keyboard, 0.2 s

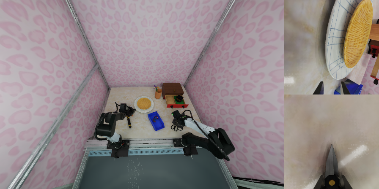R 365 872 319, 18 95 24, 80 0 -61, 23. L -91 833 457, 60 61 51, 45 -79 42, 21. Camera 887, 0 77 64, 100 1 0

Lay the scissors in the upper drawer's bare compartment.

R> x15 L> a9 r9 s17 k1 j7
